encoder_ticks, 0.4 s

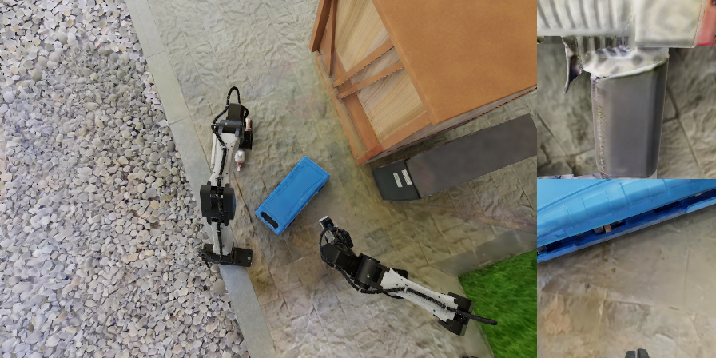R joints 73 70 54 -45 20 31, 143 -47 162, 46 32 -83, 59 -81 1, 0. L joints 2 126 108 -67 0 -3, 448 322 78, 8 0 -100, 7 -100 0, 68. Camera 164 163 1192, 14 2 -99, 13 -99 0
2874,2848,2666,1531,2275,2403,0,2067,3486,3277,1287,2049,2019,68

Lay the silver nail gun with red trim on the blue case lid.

2874,2848,2666,1531,2275,2403,0,2068,3504,3213,1390,2048,2026,68
